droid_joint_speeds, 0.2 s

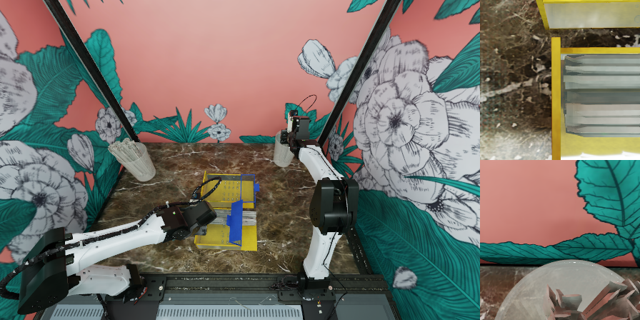R joints 1 115 98 -12 3 0, 596 -299 225, 87 -3 -49, -2 -100 2, 8. L joints -56 82 52 -45 -20 -51, 207 101 83, 41 -1 -91, -4 -100 0, 4. Camera -52 -61 799, 64 -1 -77, 0 -100 1

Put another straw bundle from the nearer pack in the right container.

[-0.17, -0.02, -0.09, 0.11, -0.21, 0.12, 0.97, 0.00, 0.00, 0.00, 0.00, 0.00, 0.00, 0.99]
